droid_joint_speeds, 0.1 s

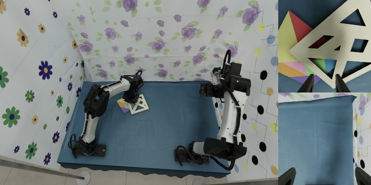R joints -14 76 98 -85 -6 -11, 269 -357 314, 45 0 -89, -2 -100 -1, 94. L joints -34 122 93 -60 1 -19, 335 76 47, 1 -3 -100, -26 -97 3, 34. Camera -185 -10 967, 55 4 -83, 6 -100 0

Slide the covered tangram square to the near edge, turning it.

[0.00, 0.00, 0.00, 0.00, 0.00, 0.00, 0.00, -0.11, -0.03, -0.02, 0.03, -0.07, 0.02, 0.63]
